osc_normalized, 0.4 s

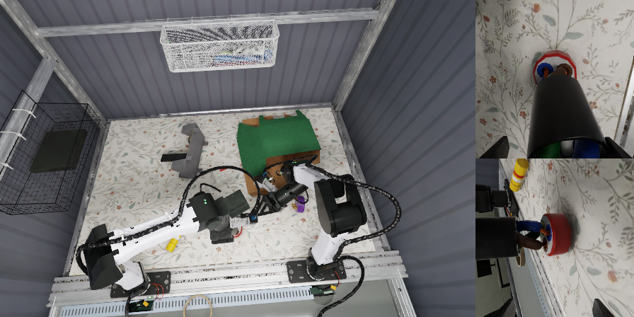R 198 -128 75, -35 79 -50, 31 -41 -86, 60. L 145 1 134, 13 -12 -98, -99 -3 -13, 75. Camera -87 -37 962, 51 -2 -86, -7 -100 -1

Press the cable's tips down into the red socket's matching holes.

[0.000, 0.000, 0.000, 0.000, 0.000, 0.000, -0.29, -0.004, 0.000, -0.003, 0.018, 0.010, -0.006, 0.64]
